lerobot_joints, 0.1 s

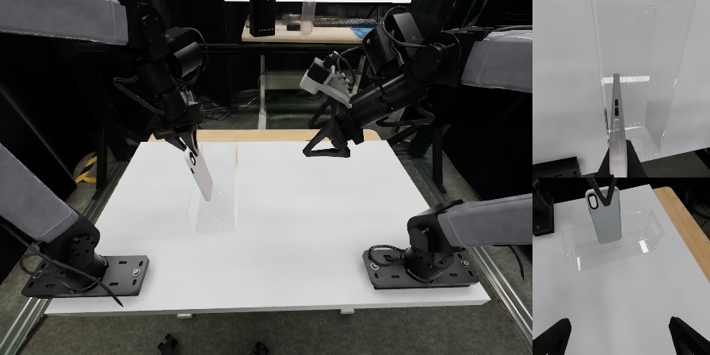R joints 24 58 47 -43 -35 -38, 191 -110 197, 19 73 -66, 96 -26 -2, 92. L joints -32 86 69 -66 12 -33, 222 138 138, -2 -22 -98, 2 -98 22, 7. Camera -204 -3 473, 71 -3 -70, -3 -100 1
{"right_j1.pos": 24.4, "right_j2.pos": 57.8, "right_j3.pos": 47.4, "right_j4.pos": -43.4, "right_j5.pos": -35.4, "right_j6.pos": -38.0, "right_grip.pos": 100, "left_j1.pos": -31.7, "left_j2.pos": 86.2, "left_j3.pos": 68.7, "left_j4.pos": -66.3, "left_j5.pos": 12.0, "left_j6.pos": -33.0, "left_grip.pos": 7}

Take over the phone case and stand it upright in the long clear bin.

{"right_j1.pos": 24.4, "right_j2.pos": 57.8, "right_j3.pos": 47.4, "right_j4.pos": -43.4, "right_j5.pos": -35.4, "right_j6.pos": -38.0, "right_grip.pos": 100, "left_j1.pos": -31.5, "left_j2.pos": 86.1, "left_j3.pos": 68.7, "left_j4.pos": -66.2, "left_j5.pos": 11.3, "left_j6.pos": -33.6, "left_grip.pos": 0}
